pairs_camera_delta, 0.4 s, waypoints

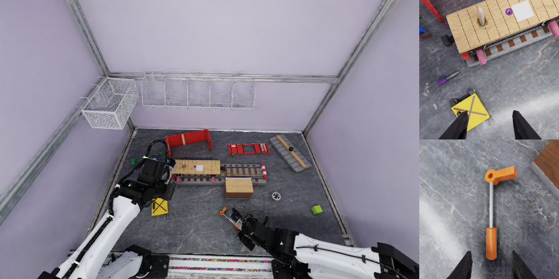R 135 382 749, -38 19 91, 64 -65 40, 41. L -171 198 732, 17 20 97, 93 29 -22, 47. Camera 859, 1 -64 -77

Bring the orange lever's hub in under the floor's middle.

R: position x=-8 y=+8 z=+28 rotation rx=-0.7 ry=+0.4 rz=-0.7 grip=-1 | L: position x=+0 y=+0 z=+0 grip=+1
